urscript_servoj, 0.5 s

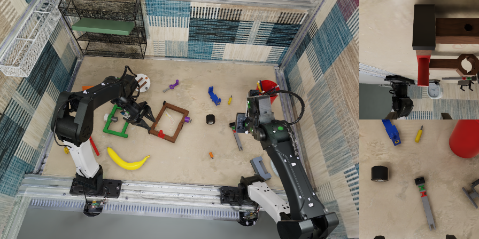R joints 15 51 57 -58 10 12, 239 -267 223, 61 0 -79, 0 -100 0, 50. L joints -16 105 71 -62 46 -83, 262 106 103, -27 -67 -69, 94 -35 -2, 37. Camera -184 -28 946, 49 1 -87, 6 -100 2
servoj([0.2666, 0.8865, 0.9955, -1.0176, 0.1678, 0.2127]) # right
rq_move(113) # right
servoj([-0.2783, 1.8265, 1.2471, -1.0744, 0.7975, -1.4567]) # left
rq_move(152) # left

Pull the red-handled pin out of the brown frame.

rq_move(114) # right
servoj([-0.3467, 1.8443, 1.1341, -0.8439, 0.8372, -1.5765]) # left
